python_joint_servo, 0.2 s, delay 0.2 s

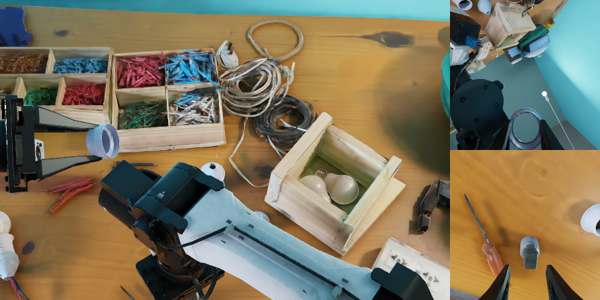R joints 52 135 121 -77 0 18, 281 47 61, -1 -2 -100, 56 -83 1, 40. L joints 1 92 76 -31 69 -105, 376 156 271, 26 -93 -27, 87 10 47, 32. Camera 30 18 792, 55 -3 -84, 1 -100 4
right.servo_j([0.904, 2.355, 2.112, -1.347, 0.004, 0.307])
right.gripper.move(0.040)
left.servo_j([0.012, 1.605, 1.326, -0.549, 1.198, -1.840])
left.gripper.move(0.032)

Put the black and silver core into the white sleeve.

right.servo_j([0.893, 2.324, 2.008, -1.266, 0.002, 0.299])
left.gripper.move(0.022)
